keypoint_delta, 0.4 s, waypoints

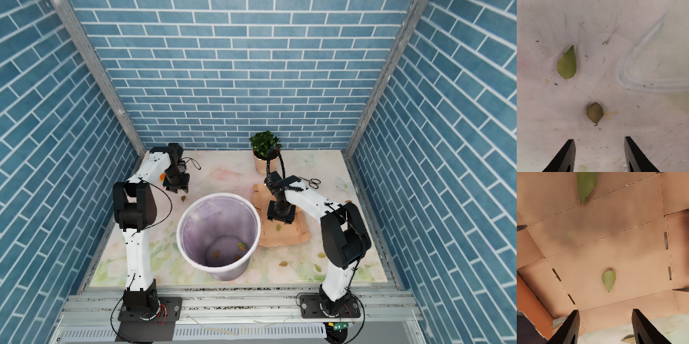R 97 814 421, -3 100 2, 98 3 -22, 48. L -336 825 572, 1 100 2, 100 -1 3, 43. Camera 883, 1 77 64, 100 -2 0

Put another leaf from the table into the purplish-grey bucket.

R500516502502503496511499492 L497512500503501497494500495
